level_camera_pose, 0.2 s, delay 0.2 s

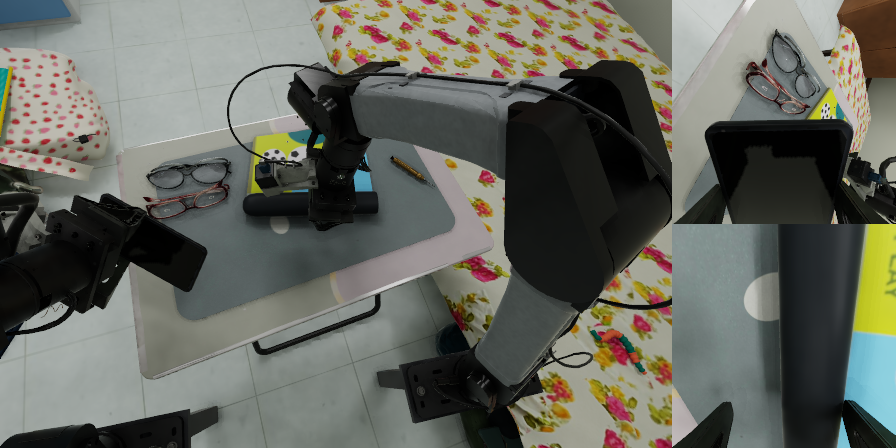R 27 531 268, -14 99 -8, -6 8 99, 78. L -227 440 165, 23 72 65, 40 -68 61, 75. Camera 569, 9 91 40, 100 -10 0
R507633317486599492494508599078 L443610291523572565540432561075

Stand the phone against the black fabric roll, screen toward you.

R495610314458590489513518597060 L443610291523572565540432561033
